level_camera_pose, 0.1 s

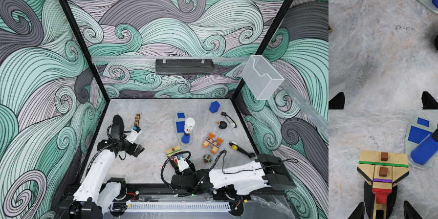R 92 766 270, -26 58 77, 91 -12 39, 47. L -164 740 361, 35 83 43, 83 -6 -56, 98. Camera 869, 0 75 66, 100 0 0
R523692317474558577591488539047 L459685340535583543583494444098

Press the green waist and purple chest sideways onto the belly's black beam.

R523686320479565573583473548047 L449681340519592535593495464098
